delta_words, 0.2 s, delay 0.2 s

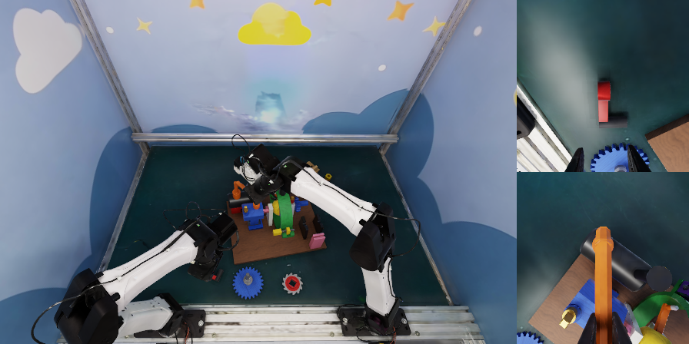R -11 688 481, -37 86 34, 68 0 74, 13. L -142 796 266, -6 100 3, 36 0 93, 36. Camera 879, 1 77 64, 100 -2 0

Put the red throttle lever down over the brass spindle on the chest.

R right 8 up 1 near 8 tipnear 1 tipright 1 open 15 L right 8 down 24 away 10 tipaway 3 tipright 1 open 1
